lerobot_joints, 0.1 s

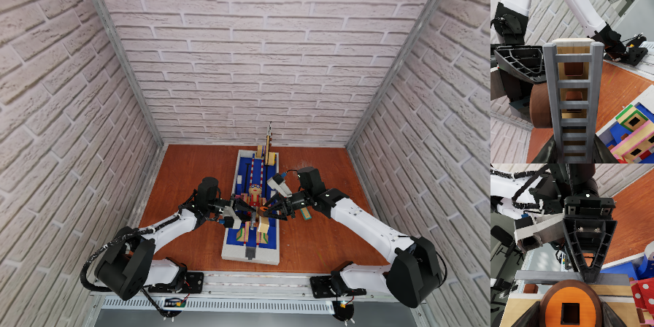R joints 25 75 54 -24 -65 -2, 192 -23 248, -20 94 -28, 78 -3 -63, 51. L joints -28 75 35 17 71 71, 191 26 214, -18 -98 -13, -64 22 -74, 31. Camera -118 50 890, 63 1 -78, 2 -100 1
{"right_j1.pos": 25.3, "right_j2.pos": 75.3, "right_j3.pos": 54.4, "right_j4.pos": -23.8, "right_j5.pos": -65.5, "right_j6.pos": -1.5, "right_grip.pos": 55, "left_j1.pos": -27.8, "left_j2.pos": 75.3, "left_j3.pos": 35.1, "left_j4.pos": 16.6, "left_j5.pos": 70.8, "left_j6.pos": 71.5, "left_grip.pos": 34}

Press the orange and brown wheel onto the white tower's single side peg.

{"right_j1.pos": 26.3, "right_j2.pos": 76.4, "right_j3.pos": 52.3, "right_j4.pos": -27.4, "right_j5.pos": -67.0, "right_j6.pos": 0.7, "right_grip.pos": 10, "left_j1.pos": -27.0, "left_j2.pos": 74.5, "left_j3.pos": 36.5, "left_j4.pos": 22.3, "left_j5.pos": 68.0, "left_j6.pos": 71.0, "left_grip.pos": 0}
